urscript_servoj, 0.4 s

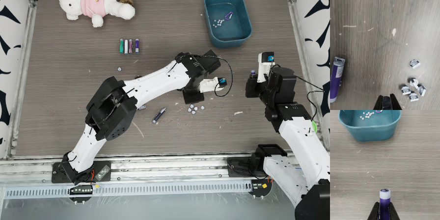R joints 0 56 26 -12 -1 -1, 297 -302 105, 75 1 -66, 2 -100 0, 12. L joints -56 130 108 -58 4 27, 258 -95 42, 3 -18 -98, -99 -14 0, 11. Camera -44 26 861, 29 -2 -96, -3 -100 1
servoj([0.0026, 0.9687, 0.4594, -0.2125, -0.0141, -0.0150]) # right
rq_move(223) # right
servoj([-0.9801, 2.2629, 1.8813, -1.0198, 0.0739, 0.4636]) # left
rq_move(225) # left

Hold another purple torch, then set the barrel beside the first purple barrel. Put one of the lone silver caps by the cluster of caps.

servoj([0.0012, 0.9654, 0.4567, -0.2020, -0.0076, -0.0136]) # right
rq_move(255) # right
servoj([-0.9846, 2.2973, 1.8749, -1.0006, 0.0724, 0.4589]) # left
rq_move(255) # left
